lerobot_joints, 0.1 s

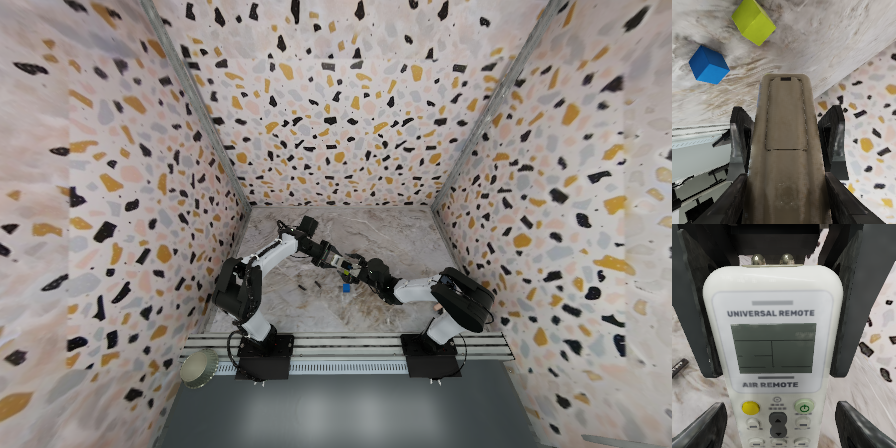R joints 47 92 29 46 -3 -31, 284 12 132, 62 74 -28, 75 -45 48, 75. L joints -24 95 69 -43 50 -81, 272 40 175, -9 -79 -60, 75 -46 48, 48. Camera -139 49 877, 66 -1 -75, -1 -100 0
{"right_j1.pos": 46.5, "right_j2.pos": 92.3, "right_j3.pos": 29.3, "right_j4.pos": 45.8, "right_j5.pos": -3.4, "right_j6.pos": -30.7, "right_grip.pos": 80, "left_j1.pos": -24.2, "left_j2.pos": 95.1, "left_j3.pos": 69.2, "left_j4.pos": -42.6, "left_j5.pos": 49.9, "left_j6.pos": -80.8, "left_grip.pos": 51}

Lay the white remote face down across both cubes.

{"right_j1.pos": 46.4, "right_j2.pos": 88.6, "right_j3.pos": 27.1, "right_j4.pos": 43.4, "right_j5.pos": -3.3, "right_j6.pos": -30.1, "right_grip.pos": 81, "left_j1.pos": -24.2, "left_j2.pos": 95.1, "left_j3.pos": 69.2, "left_j4.pos": -42.6, "left_j5.pos": 49.9, "left_j6.pos": -80.8, "left_grip.pos": 3}
